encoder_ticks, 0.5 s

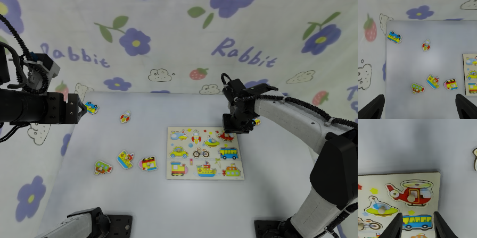R joints 24 114 88 -63 1 24, 345 -155 57, 1 -1 -100, 0 -100 1, 41. L joints 12 76 98 -83 6 11, 277 353 311, 50 0 -87, 0 -100 0, 94. Camera 56 50 678, 48 1 -88, 3 -100 0
2323,3350,3045,1337,2057,2322,41,2189,2915,3168,1104,2118,2173,94

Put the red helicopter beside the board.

2326,3364,3051,1327,2046,2331,40,2189,2915,3168,1104,2118,2173,94
